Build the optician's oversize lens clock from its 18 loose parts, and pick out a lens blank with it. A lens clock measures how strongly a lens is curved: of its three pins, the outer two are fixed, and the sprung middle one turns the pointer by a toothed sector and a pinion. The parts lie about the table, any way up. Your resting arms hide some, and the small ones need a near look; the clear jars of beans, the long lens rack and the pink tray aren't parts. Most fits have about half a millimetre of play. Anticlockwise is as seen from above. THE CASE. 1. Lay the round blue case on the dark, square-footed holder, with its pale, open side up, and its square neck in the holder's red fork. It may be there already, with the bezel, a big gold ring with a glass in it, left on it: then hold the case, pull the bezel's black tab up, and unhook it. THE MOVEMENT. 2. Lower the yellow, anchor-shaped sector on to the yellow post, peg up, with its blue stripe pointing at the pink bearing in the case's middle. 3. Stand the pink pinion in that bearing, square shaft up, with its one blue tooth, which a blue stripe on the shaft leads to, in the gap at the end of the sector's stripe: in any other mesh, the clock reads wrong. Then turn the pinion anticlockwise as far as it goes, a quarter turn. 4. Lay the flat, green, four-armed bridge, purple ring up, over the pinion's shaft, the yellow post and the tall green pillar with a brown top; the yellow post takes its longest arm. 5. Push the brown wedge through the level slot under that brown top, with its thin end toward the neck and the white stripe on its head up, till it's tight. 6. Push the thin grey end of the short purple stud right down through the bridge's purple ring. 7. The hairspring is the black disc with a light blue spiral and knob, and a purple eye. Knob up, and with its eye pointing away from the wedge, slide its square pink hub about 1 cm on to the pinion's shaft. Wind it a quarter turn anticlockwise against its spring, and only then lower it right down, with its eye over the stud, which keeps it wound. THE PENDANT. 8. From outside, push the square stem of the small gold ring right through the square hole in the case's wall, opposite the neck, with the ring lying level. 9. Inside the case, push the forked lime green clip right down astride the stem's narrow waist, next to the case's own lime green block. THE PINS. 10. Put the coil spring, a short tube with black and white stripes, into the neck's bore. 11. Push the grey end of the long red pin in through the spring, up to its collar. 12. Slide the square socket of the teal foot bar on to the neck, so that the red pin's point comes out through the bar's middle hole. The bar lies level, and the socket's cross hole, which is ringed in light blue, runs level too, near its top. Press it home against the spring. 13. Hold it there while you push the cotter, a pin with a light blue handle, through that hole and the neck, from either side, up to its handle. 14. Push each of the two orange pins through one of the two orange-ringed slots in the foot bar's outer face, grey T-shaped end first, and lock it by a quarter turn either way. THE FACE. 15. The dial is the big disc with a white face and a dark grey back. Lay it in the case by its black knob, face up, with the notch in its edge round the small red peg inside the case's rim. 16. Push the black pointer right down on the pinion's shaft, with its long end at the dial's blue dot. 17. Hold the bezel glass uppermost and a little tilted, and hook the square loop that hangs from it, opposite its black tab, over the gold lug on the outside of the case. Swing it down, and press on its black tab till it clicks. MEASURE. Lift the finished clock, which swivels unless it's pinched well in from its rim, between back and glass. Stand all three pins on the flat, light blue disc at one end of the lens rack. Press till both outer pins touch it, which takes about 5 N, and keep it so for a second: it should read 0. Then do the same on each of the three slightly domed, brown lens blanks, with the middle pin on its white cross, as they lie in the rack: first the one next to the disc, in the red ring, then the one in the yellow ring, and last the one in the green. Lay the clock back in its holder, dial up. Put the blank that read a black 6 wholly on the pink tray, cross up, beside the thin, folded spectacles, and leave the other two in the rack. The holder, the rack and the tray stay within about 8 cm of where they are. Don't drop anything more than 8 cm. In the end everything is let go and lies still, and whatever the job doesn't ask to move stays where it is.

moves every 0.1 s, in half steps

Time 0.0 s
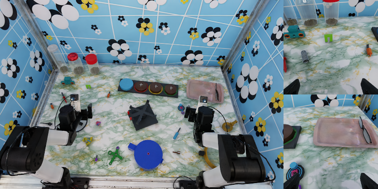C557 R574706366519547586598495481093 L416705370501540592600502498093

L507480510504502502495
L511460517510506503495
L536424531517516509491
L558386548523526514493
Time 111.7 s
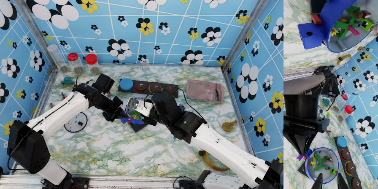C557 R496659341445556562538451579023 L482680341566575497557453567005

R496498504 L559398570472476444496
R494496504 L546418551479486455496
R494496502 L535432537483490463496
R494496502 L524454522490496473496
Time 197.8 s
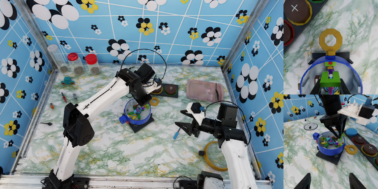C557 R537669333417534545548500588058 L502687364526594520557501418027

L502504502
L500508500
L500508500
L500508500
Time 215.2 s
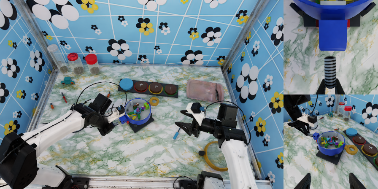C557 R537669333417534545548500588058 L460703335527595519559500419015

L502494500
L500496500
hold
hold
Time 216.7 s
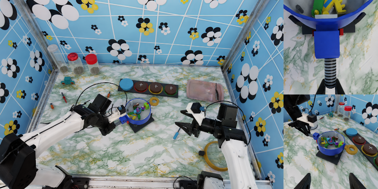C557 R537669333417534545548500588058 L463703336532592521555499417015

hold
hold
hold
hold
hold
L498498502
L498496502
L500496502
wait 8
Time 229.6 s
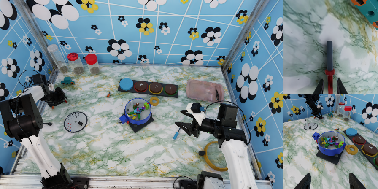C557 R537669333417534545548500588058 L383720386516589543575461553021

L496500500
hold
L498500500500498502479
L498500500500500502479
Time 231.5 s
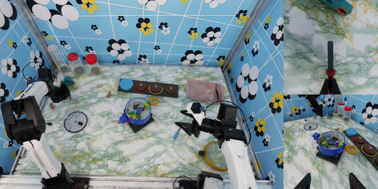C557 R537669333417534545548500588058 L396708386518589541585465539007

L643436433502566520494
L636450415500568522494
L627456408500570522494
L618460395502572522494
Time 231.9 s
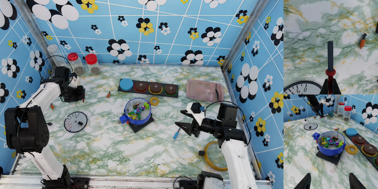C557 R537669333417534545548500588058 L418701378523590536595472510007

L614460389504572524494
L605464378506576524494
L599466372506578524494
L584472363506580524494
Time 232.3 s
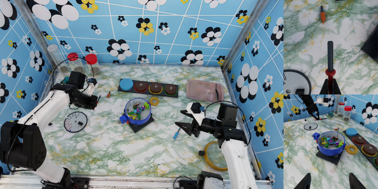C557 R537669333417534545548500588058 L440694360527592530593484466007

L575478356508582525494
L559486355508580523494
L546490360508576523494
L524508388506562520494
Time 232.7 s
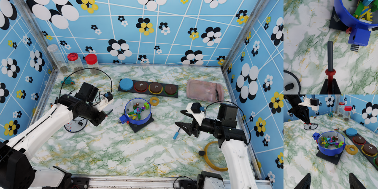C557 R537669333417534545548500588058 L453691339529593524572495431007

L509526409503550516494
L495546440501532512494
L491556465501520508494
L495548486502510504494
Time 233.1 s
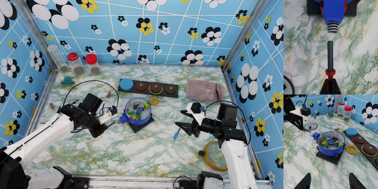C557 R537669333417534545548500588058 L453698330526595517560498420007

L500540498506506500494
L502522502506504500494
L502514500504504500494
L502504500
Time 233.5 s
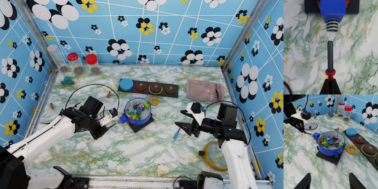C557 R537669333417534545548500588058 L453701330527594519559500419007

L500506496
L498506494
L498506494
L497506492
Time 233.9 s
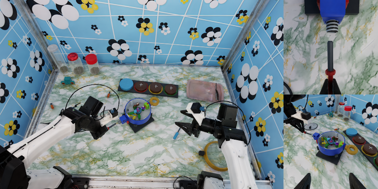C557 R537669333417534545548500588058 L453701330527594519558500419007

L498504494
L500502496
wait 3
L504496504
L510496505
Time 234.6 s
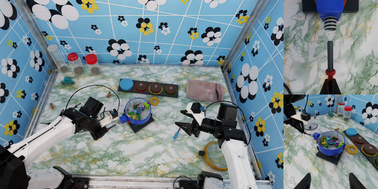C557 R537669333417534545548500588058 L453702329527595519557500418007

L515496509
L517496513
L511496515
L509492515
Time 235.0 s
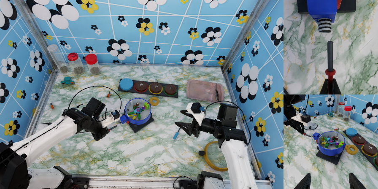C557 R537669333417534545548500588058 L454703329526595517556499417007

L507488515
L507486515
L507488515
L507488515
L505492512
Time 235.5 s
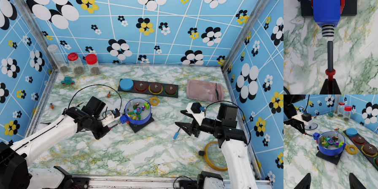C557 R537669333417534545548500588058 L455702330527595519557500418007

L502496506
hold
hold
hold
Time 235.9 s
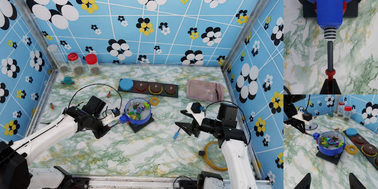C557 R537669333417534545548500588058 L455702331527594519558500418007

hold
L504500502
L506500504
L508500505
L511500507
L506500506
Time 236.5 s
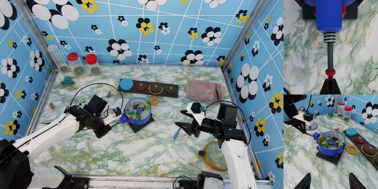C557 R537669333417534545548500588058 L457702332527595519557500418007

L504500504
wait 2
L506500506
L513500509
L517500513
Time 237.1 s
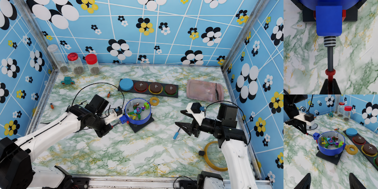C557 R537669333417534545548500588058 L458702333527595519557500418007

L519500515
L517498515
L517500513
L517498513
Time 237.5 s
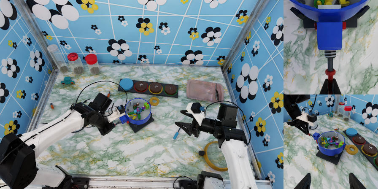C557 R537669333417534545548500588058 L461702335527595519557500418007

L517500513
L517500513
L517500513
L513500509
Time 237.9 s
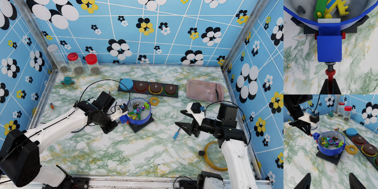C557 R537669333417534545548500588058 L463702337527595519557500418007

L513500509
L513500509
L511500507
L511500509
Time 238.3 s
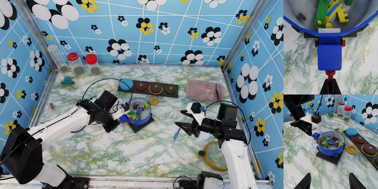C557 R537669333417534545548500588058 L466701338527594519557500418007

L513500509
L509500507
L506502504
hold
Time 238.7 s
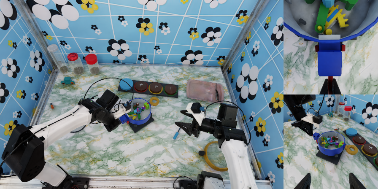C557 R537669333417534545548500588058 L467701339527594519558500418007

hold
hold
L500502502500500500514
L500502500500500500506
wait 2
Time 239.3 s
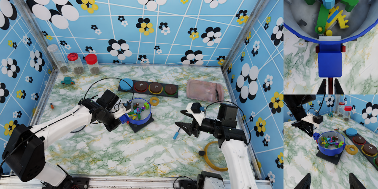C557 R537669333417534545548500588058 L467701339527594519558500418013

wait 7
L494482494
L487462491
L482438497502498500509
L476418506506494496509
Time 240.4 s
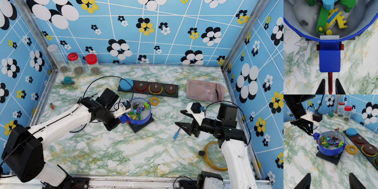C557 R537669333417534545548500588058 L467698339527594519558500418018

L469422546515484489520
L460438585521472484515
L447462616523464482518
L446474636527460480511
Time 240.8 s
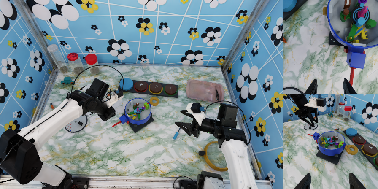C557 R537669333417534545548500588058 L459690352528590532570504428042

L439482647529460480515
L433486650531460480509
L423484644533460479512
L414482641535462479508
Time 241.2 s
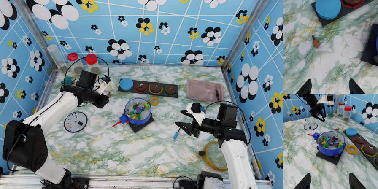C557 R537669333417534545548500588058 L446691372524584548585506447059

L406484632535462481512
L399486626533464483508
L391490617533466483512
L384492611533466485508
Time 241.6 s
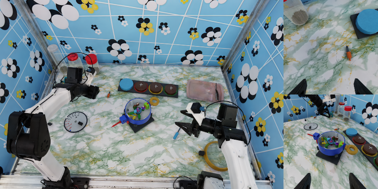C557 R537669333417534545548500588058 L428694389516577561595506468074

L375496598531466488512
L372498590531468490508
L370504578529468490513
L365508568529470492509
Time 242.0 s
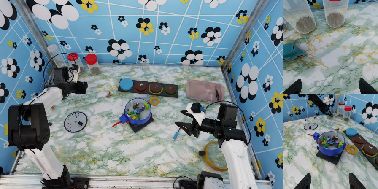C557 R537669333417534545548500588058 L406700399505571570599504488089

L368518554525472492505
L373524546524474494500
L401530540520480494500
L427534538516486495500
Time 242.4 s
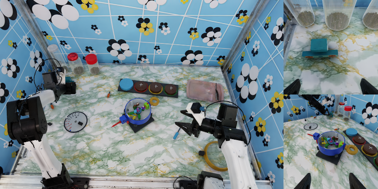C557 R537669333417534545548500588058 L387707403496568573600502503091

L459522541514494497500
L477508546514498499500
L489492537514500499500
L492484529514502499500
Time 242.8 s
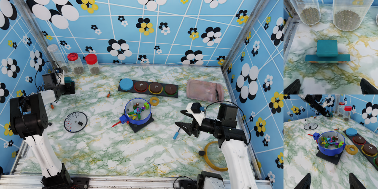C557 R537669333417534545548500588058 L383713407494567574600501507091

L495482518510502499500
L495484516508502499500
L495486514508502499500
L497490512508502499500
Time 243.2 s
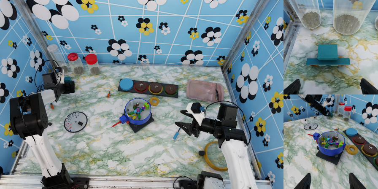C557 R537669333417534545548500588058 L383712408494565576600501507091

L497494508506502500500
L496496506
L496498502
L496498502
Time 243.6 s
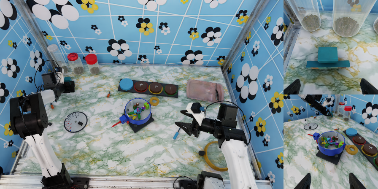C557 R537669333417534545548500588058 L382712409495564577600500506091

hold
hold
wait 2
L499510510
L498518520
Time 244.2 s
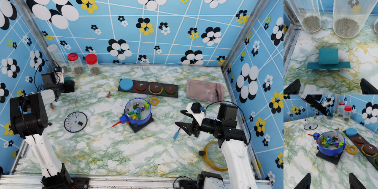C557 R537669333417534545548500588058 L382712410495563577600500506091

L498520520
L499520518
L501514516
L501510518
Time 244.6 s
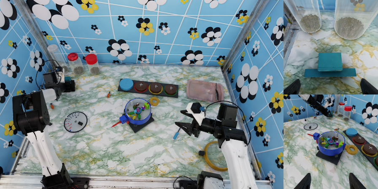C557 R537669333417534545548500588058 L381715413495564577600500506091

L503508514
L503510512
L503512514
L503512516
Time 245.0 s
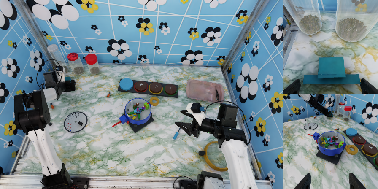C557 R537669333417534545548500588058 L380717415495563577600500506091

L505508510
L504506504
L506502502
L506500502
L506500502
L504500502
hold
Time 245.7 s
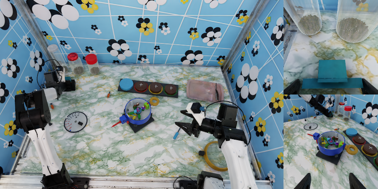C557 R537669333417534545548500588058 L380717416495563577600500507091

L502500500500498500460
L502502500500498500460
L502502500500498500460
L502502498500500500460
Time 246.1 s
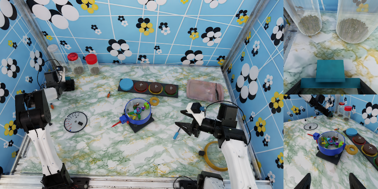C557 R537669333417534545548500588058 L381717416494563577600500507079

L500502498500500500460
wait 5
L500504498
L500504498
L502504498
L502504498
L500504498
L500502498
hold
hold
L502482498
L502460498
L517438491498504500490
L533414483498508500490
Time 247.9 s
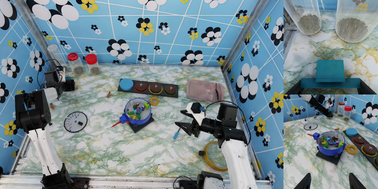C557 R537669333417534545548500588058 L381717415495564576600500507079

L572394466498520502490
L605382454502530502490
L627390434502538502490
L634402422500542500490
